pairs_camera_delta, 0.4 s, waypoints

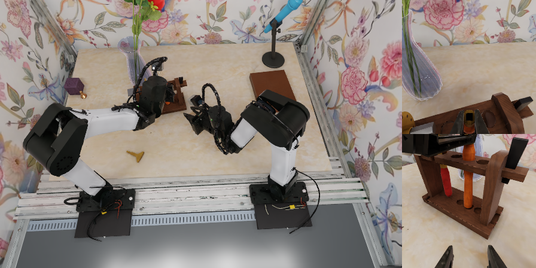R -45 -85 899, -70 -44 57, 68 -65 34, 35. L -144 -196 866, 5 -65 76, 100 5 -2, 13. Camera 829, -1 -47 -88

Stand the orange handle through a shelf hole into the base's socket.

R: position x=+0 y=+0 z=+0 rotation rx=+0.1 ry=+0.0 rz=+0.0 grip=+1 | L: position x=+2 y=-1 z=+0 rotation rx=+0.2 ry=-0.1 rz=-0.4 grip=+14
